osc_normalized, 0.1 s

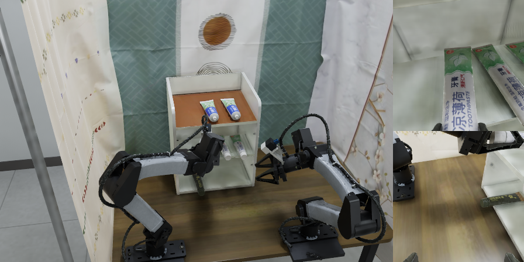R 127 -109 211, 23 89 -39, 97 -25 -1, 71. L 260 55 227, 91 -18 -36, -20 -98 -3, 28. Camera -862 248 1061, 83 -12 -55, -15 -99 -1

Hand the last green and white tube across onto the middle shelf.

[0.001, -0.001, 0.002, -0.012, 0.004, -0.003, -0.51, 0.005, 0.014, -0.016, -0.004, -0.006, 0.028, 1.00]
